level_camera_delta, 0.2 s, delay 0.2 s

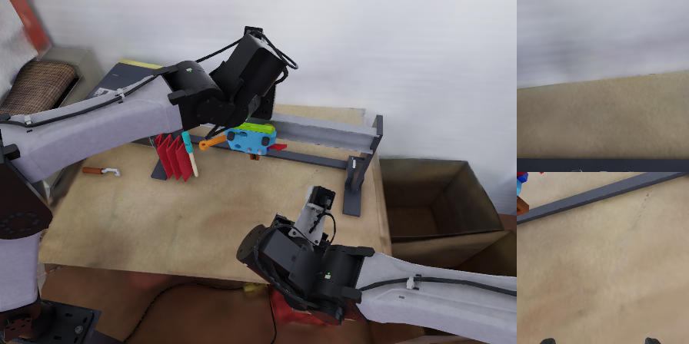R 61 550 271, 0 57 82, 92 33 -23, 51. L -7 424 502, 18 53 83, 98 1 -21, 24. Camera 673, 0 81 58, 100 0 0

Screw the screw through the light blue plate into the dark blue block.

R600530430442532536499 L502500497499501501486
